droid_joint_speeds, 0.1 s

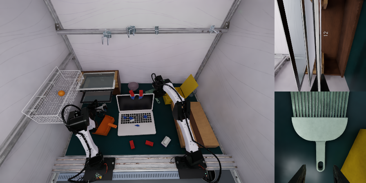R joints 17 149 145 -72 2 -7, 531 -145 66, 26 4 -97, 41 -91 7, 43. L joints 20 118 33 87 20 87, 450 409 115, 100 1 3, 3 0 -100, 5. Camera -134 52 890, 66 0 -75, -1 -100 0

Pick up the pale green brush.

[0.01, 0.03, 0.04, -0.02, 0.00, 0.01, 0.54, -0.02, -0.02, 0.01, -0.03, -0.02, 0.00, 1.00]
